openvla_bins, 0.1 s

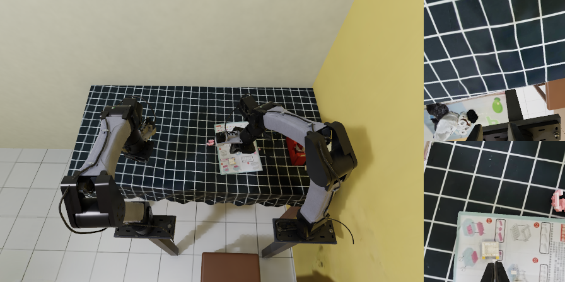R 81 40 912, -45 54 71, -18 -83 52, 3. L -244 64 834, 1 53 85, 96 24 -16, 25. Camera 879, -1 -52 -85

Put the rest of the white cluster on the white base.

128 129 128 128 128 128 3 128 128 128 128 128 128 73
